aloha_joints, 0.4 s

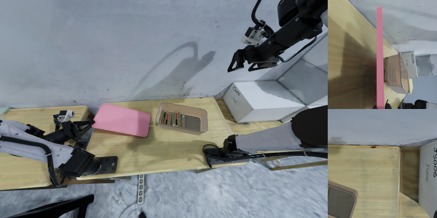R joints -13 78 98 -86 -7 -12, 273 -349 297, 43 3 -90, 3 -100 -2, 92. L joints 64 104 36 -85 62 81, 173 328 99, 61 -76 -22, -7 -32 95, 5. Camera -82 0 531, 59 -5 -81, -7 -100 0
[1.125, 1.818, 0.620, -1.486, 1.077, 1.414, 0.05, -0.220, 1.367, 1.711, -1.493, -0.118, -0.213, 1.00]

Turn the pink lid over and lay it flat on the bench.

[1.137, 1.839, 0.605, -1.496, 1.060, 1.431, 0.00, -0.220, 1.367, 1.711, -1.493, -0.118, -0.213, 1.00]
